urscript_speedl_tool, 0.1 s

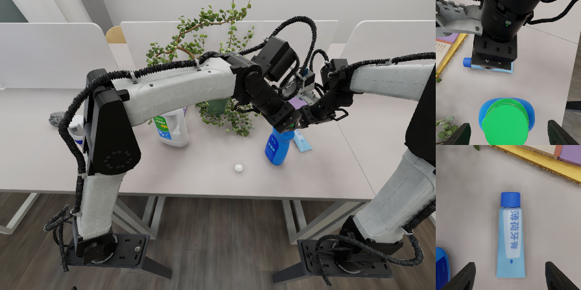R 311 460 486, -11 93 35, 95 0 32, 71. L 190 350 393, 65 72 24, 36 -2 -93, 76. Camera 548, -1 77 64, 100 1 0

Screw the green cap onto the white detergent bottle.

speedl(in_tool([0.000, 0.000, 0.000, 0.00, 0.00, 0.00]), a=5) # right
rq_move(63) # right
speedl(in_tool([-0.003, -0.003, 0.022, 0.00, 0.00, 0.00]), a=5) # left
rq_move(47) # left
